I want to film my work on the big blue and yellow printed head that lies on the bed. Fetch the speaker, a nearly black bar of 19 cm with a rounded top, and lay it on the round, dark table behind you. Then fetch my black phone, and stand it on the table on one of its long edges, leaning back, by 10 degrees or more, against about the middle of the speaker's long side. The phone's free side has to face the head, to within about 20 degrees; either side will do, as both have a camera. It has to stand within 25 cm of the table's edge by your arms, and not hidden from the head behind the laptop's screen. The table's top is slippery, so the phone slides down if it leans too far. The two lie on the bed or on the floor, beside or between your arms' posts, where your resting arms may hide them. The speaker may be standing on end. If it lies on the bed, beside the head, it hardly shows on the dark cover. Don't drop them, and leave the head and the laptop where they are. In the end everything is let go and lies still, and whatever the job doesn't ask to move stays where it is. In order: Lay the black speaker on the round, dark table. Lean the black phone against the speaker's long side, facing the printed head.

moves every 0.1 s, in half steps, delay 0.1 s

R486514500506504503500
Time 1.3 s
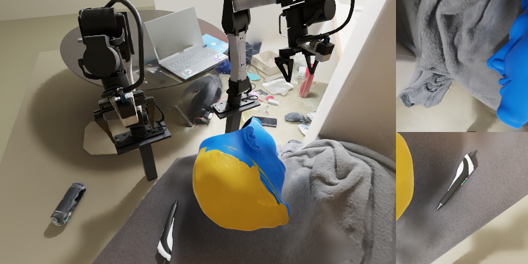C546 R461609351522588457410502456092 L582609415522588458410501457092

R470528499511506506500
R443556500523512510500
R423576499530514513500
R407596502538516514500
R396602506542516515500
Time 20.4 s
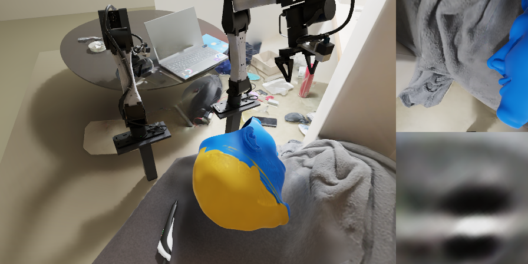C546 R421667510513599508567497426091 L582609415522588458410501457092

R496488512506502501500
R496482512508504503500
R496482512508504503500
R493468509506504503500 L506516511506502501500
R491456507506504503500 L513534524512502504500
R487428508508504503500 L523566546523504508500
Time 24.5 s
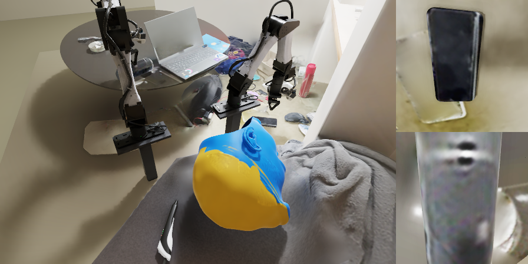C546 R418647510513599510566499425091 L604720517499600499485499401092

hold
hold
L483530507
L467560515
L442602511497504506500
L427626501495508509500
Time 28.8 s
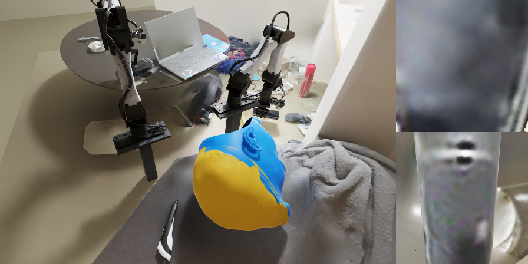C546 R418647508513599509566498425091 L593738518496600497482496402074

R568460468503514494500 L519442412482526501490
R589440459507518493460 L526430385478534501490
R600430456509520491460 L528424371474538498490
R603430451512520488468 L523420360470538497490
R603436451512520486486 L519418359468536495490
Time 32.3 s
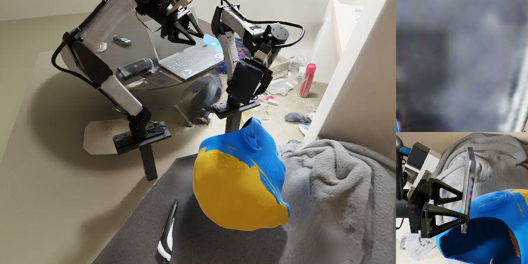C546 R500580419579535450443513419038 L532610398445520419417474550074

R495480481500508490500 L492468497492508501490
R494482483501506492500 L492468497492508499490
R494486485501506494500 L494476497492506499490
R496488489501504494500 L496488499496504499490
R497494493 L496496499
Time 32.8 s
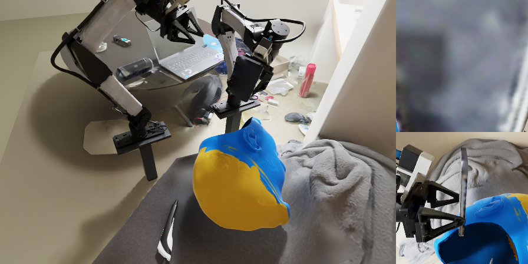C546 R499578417579532448441515420038 L531606398443517420419476553074

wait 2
R502504502
R502504502
R502504502
R502504502
R502504502
R502504502
R502504502
R502502502
R527510484
R554514464
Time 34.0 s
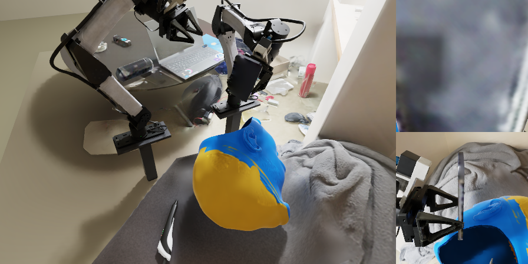C546 R503576415579528445439524425038 L531606398442517420419476554074

R578532439492492511500
R595544433487484520500
R601556451486476526500
R602558469488472525500
R583550488493472519500
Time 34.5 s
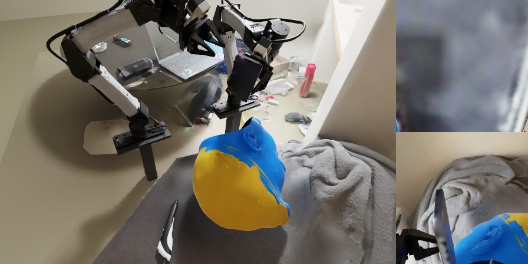C546 R520581398576528441435521427038 L531606398442517420419476554074

R563542499496476516500
R542526504499480510500
R532514503499484504500
R528514504501488504500
R523516506501490504500
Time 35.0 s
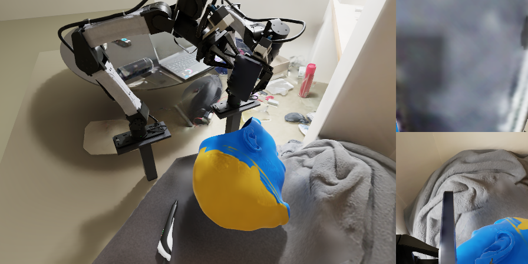C546 R527586396578531445438517423038 L531606398442517420419476553074

R519512507501490504500
R513508506502492502500
R509506507500492502462
R509504507500492502462
R507506507500494502487
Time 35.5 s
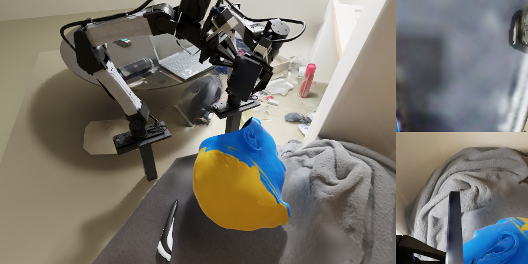C546 R528586396579531447440518422010 L531606398442517420419476553074

R505506505500496502491
R505506505500496502491
R505506505500496502491
R503506505
R503506505
R503506505
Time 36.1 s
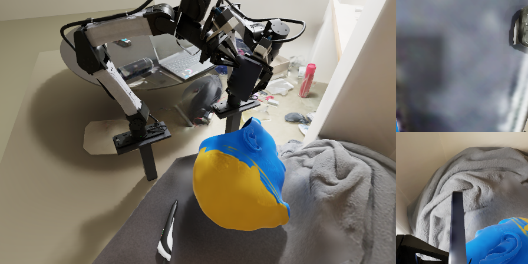C546 R528586396579531447441518422010 L531606398442517420419476553074

R504506503
R502506502
R502504502
R502504500
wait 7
L500500502500502500517
L500500500500502500517
L498500502500502500515
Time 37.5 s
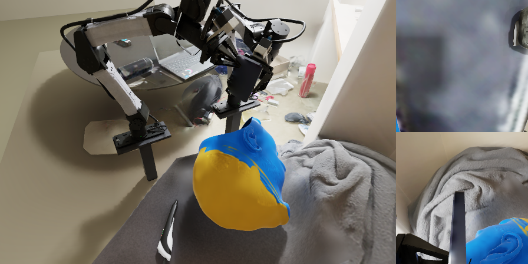C546 R530589397579534449441515420009 L531605398441517421420476554089

R492480499501502494491 L500508498
R488474498501502492491 L500508500
R488474496501502492491 L502506500
R490474497501502492491 L511504510
R490474499499502492491 L517502521
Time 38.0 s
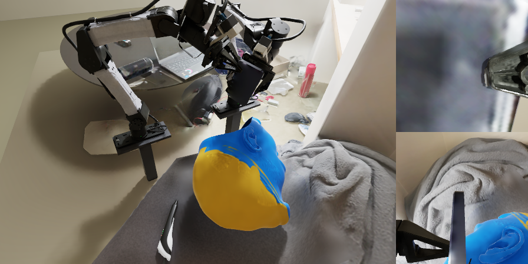C546 R530590397578535449441514420010 L531606399441517421420475554089

R492474499499502492491 L532494541
R492476497499502492491 L541486553
R480478509499502496491 L542480557491504495500
R466486521498500502491 L536476554487508492500
R452518537486492524491 L519476533480510487500
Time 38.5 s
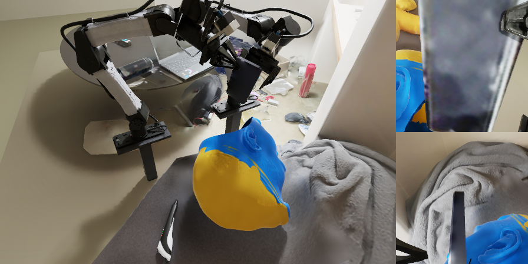C546 R527588398578535449441514420010 L538605410443521420420464548089

R448546551477484543491 L513482508474510482500
R445568554465474559491 L504492501480506485500
R447576555457466568491 L502496500491502493500
R447570557451456567491 L504500499
R449562559450448565491 L506504499
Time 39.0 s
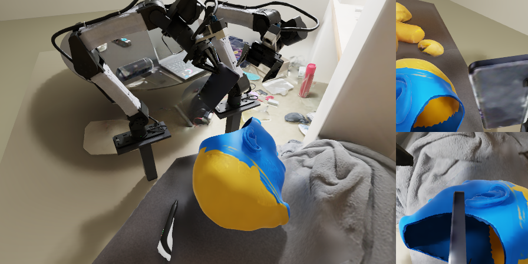C546 R512603411568559456466473410010 L539603411441517421420477555089

R456552566453436560491 L506504499
R459548571453430558491
R463544581458422552491
R464546592460416553491
R463548598462410551491
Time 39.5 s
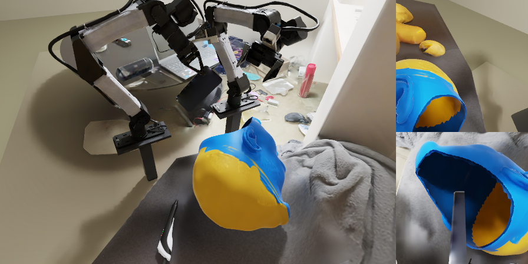C546 R503611425563571469517448416010 L540603411441517421419478555089

R461548599462408549491
R456548601463406547491
R451546598463404545491
R445546597461402543491
R439544594461400541491
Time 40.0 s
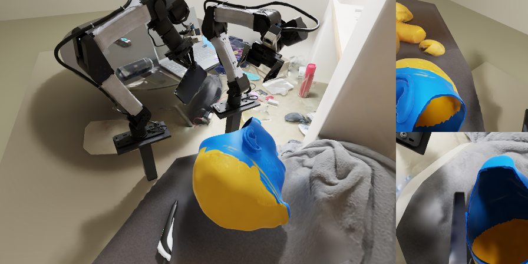C546 R493618444554583489573447456010 L540603411441517421420477555089

R434544591462398537491
R430542589462398535491
R424540586461398532491
R421540583461396531491
R415540580461396529491
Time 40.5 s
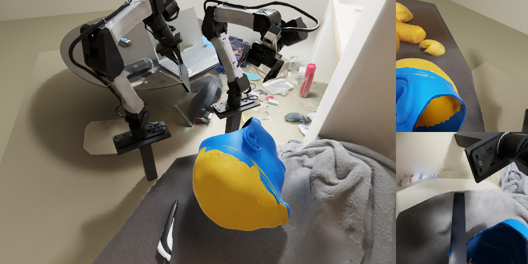C546 R479623463540592502589460522010 L540603411441517421420477555089

R410540575462394527491
R404540572464394523491
R399540568464394523491
R393540563465394519491
R392540558465392517491
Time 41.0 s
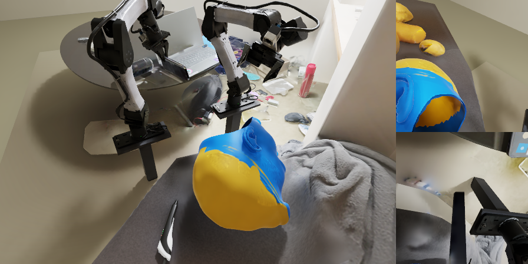C546 R461628478526596507557479579010 L540603411441517421420477555089

R391540554464392513491
R391538550464392509491
R390536546465390505491
R389536540467390503491
R389538536468392499491
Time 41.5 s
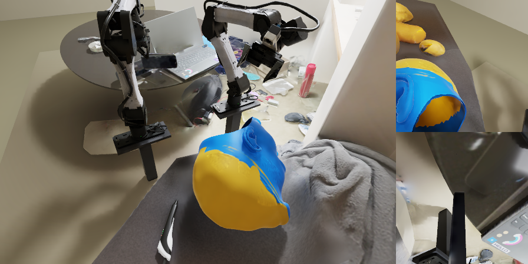C546 R439632491518598506493495600010 L540603411441517421420477555089

R388542530468394495491
R402554522471406494491
R417564512473418492491
R451566503479446495491
R477566494483466495491
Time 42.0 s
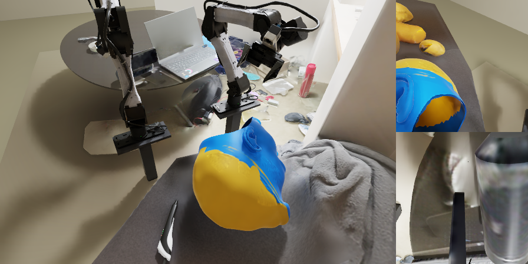C546 R420639498517598507440504580010 L540603411441517421420477555089

R496556483483482495491
R499544480483488493491
R499532482484492496491
R498530484486494496491
R498530484486494496491
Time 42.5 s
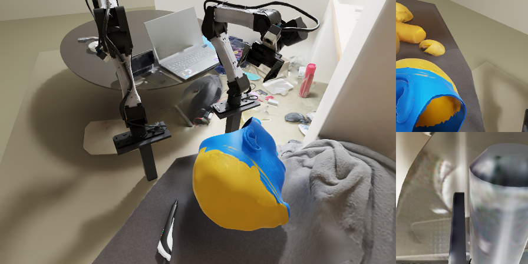C546 R420642497517598506437507577010 L540603411441517421420477555089

R498530484486494496491
R496524485488496496491
R497518491492496497491
R499512494
R501506496
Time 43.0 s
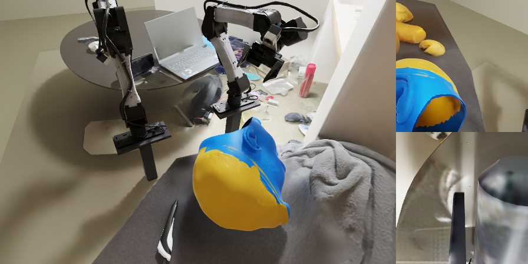C546 R420645495519598501435511575010 L540603411441517421420477555089

hold
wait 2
R498508502488500498491
R497516504479500495491
R494522513477500494491
R491520519484500498491
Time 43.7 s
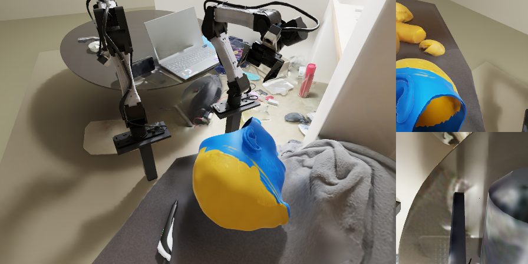C546 R420650495523597489435524572010 L540603411441517421420477555089

R492506515492500501491
R494502511
R492500511
R494500511
R492504513
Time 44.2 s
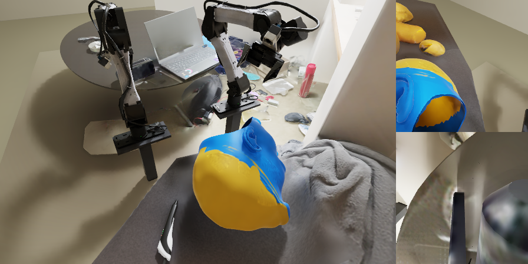C546 R419653496524596485435527571010 L540603411441517421420477555089

R492508513
R492508511
R493508507
R493510505
R493508503
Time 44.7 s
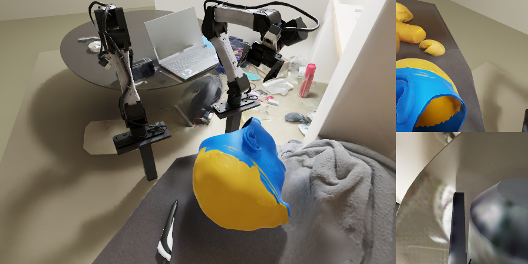C546 R418654498524596486435526572010 L540603411441517421420477555089

R494508501
R494508501
R494506501
R494506501
R494506501
R496504501
R496504501
R496504501
R496502501
R498502502
R496502501
R498502502
R498502500
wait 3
R498502498500500500514
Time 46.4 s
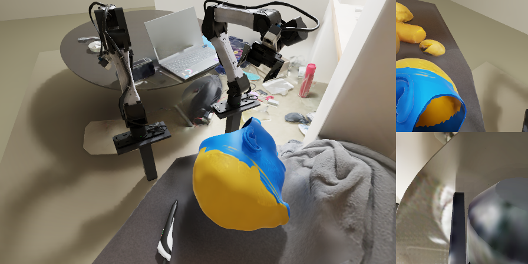C546 R419655498524596486436526572010 L540603411441517421419477555089

R501502496500500500506
hold
R496504501
R498498500
R496494499
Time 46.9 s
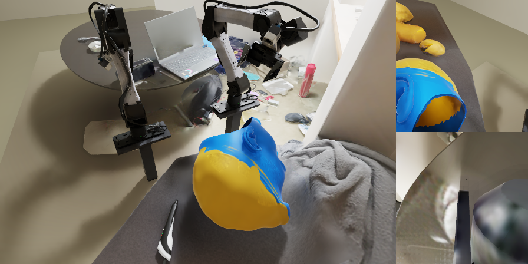C546 R419654498525596486435527570014 L540603411441517421419477555089

R496492501
R495488503
R493484503
R493480503502504502500
R493474505504504503500
R491470507506504503500
R493464509508504503500
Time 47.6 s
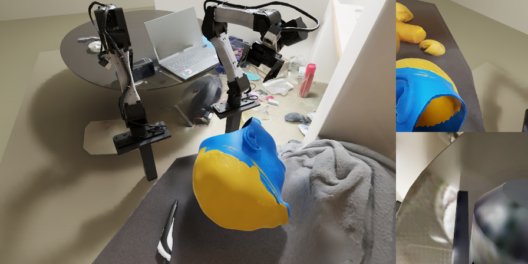C546 R418653499524596485434528570014 L540603411441517421419477555089

R495460507508506503500
R500452502514506504500
R505446497520506503500
R509430493528506504500
R512410490535506507500
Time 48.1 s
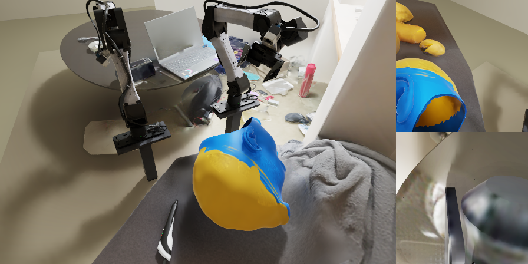C546 R415651501521597490432521571014 L540603411441517421419477555089

R515396484537508508500
R517394482536508505500
R517424484526510502500
R518448489516510498500
R520462491512512498500
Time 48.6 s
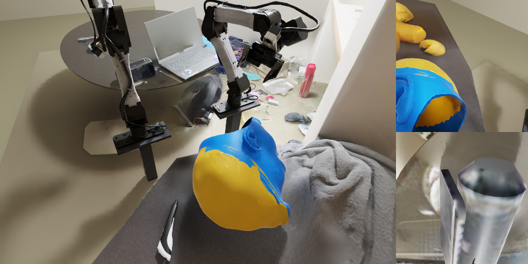C546 R414639499515599505431507572014 L540603411441517421419477555089

R519464493510512498500
R519464493510510498500
R519464493512510498500
R519466495512510498500
R515472496509508497500
